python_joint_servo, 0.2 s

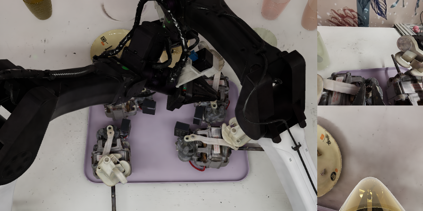R joints 30 150 144 -65 4 10, 507 -32 62, 30 9 -95, 32 -95 1, 6. L joints -38 122 77 8 54 28, 324 -118 114, -13 -92 -36, -99 11 7, 8. Camera -2 1 728, 44 -1 -90, -1 -100 0
right.servo_j([0.523, 2.615, 2.518, -1.142, 0.066, 0.168])
right.gripper.move(0.006)
left.servo_j([-0.657, 2.134, 1.352, 0.131, 0.948, 0.495])
left.gripper.move(0.008)

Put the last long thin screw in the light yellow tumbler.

right.servo_j([0.525, 2.613, 2.520, -1.143, 0.065, 0.165])
right.gripper.move(0.001)
left.servo_j([-0.653, 2.142, 1.341, 0.158, 0.952, 0.499])
left.gripper.move(0.003)
